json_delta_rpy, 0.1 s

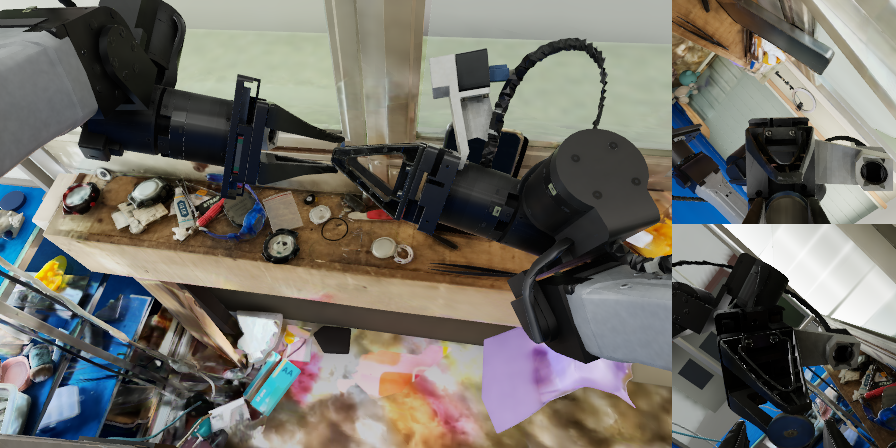R 303 77 222, 20 97 12, 66 -4 -75, 43. L 308 99 221, 15 -92 -36, 73 -14 67, 24. Camera 64 22 536, 47 16 -87, 17 -98 -9

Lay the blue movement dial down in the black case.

{"right": {"position": {"x": -1.0, "y": -3.1, "z": 0.0}, "rotation": {"roll": -0.1, "pitch": -0.1, "yaw": 0.2}, "grip": 0.47}, "left": {"position": {"x": 0.4, "y": 2.6, "z": -0.8}, "rotation": {"roll": 0.4, "pitch": -0.1, "yaw": -0.1}, "grip": 0.21}}
